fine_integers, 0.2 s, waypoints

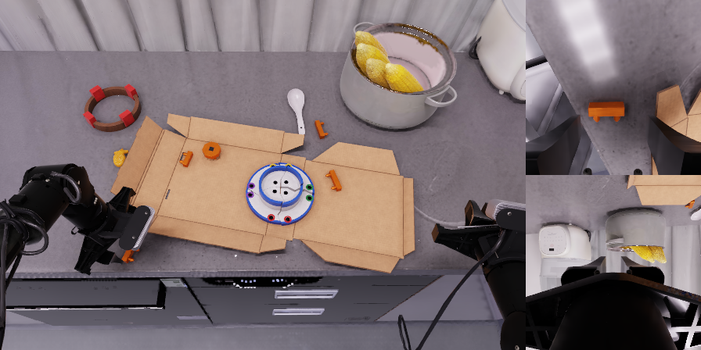R 230 -347 202, 90 -19 -40, 21 98 1, 17. L 252 255 43, -2 -12 -99, 94 -34 2, 61. Camera -8 -2 711, 52 -2 -85, -3 -100 0
22967,-34669,20201,2177,19740,-1337,1750,25211,25504,4267,24981,17507,-1311,6090

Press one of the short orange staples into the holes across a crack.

22967,-34669,20201,2178,19725,-1339,1664,24604,25506,4459,25006,17562,-1622,6177
